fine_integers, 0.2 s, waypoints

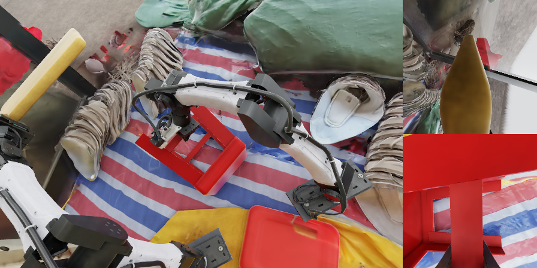R 360 92 226, -7 32 -95, 94 34 5, 25. L 510 465 496, 92 21 -33, 28 25 93, 17. Camera -4 13 883, 46 3 -89, -41 -88 -24
35997,9193,22647,-16410,-23720,-3302,2460,51043,46482,49635,11418,17240,10550,1670

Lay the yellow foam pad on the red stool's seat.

36634,9562,22648,-16547,-23540,-3650,0,51042,46480,49637,11418,17239,10549,0
